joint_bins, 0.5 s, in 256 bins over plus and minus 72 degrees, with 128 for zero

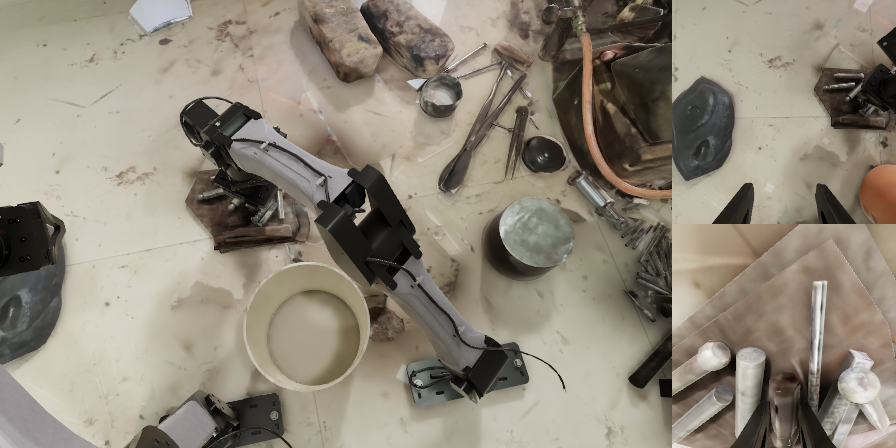R joints 38 143 128 -70 -1 76, 390 104 25, 4 6 -100, -61 -79 -7, 22. L joints 32 81 103 -87 16 29, 265 324 315, 48 0 -88, -1 -100 0, 45. Camera 41 11 787, 33 -7 -94, -20 -98 0

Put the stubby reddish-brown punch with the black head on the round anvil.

128 128 128 128 128 128 0 128 128 128 128 128 128 128
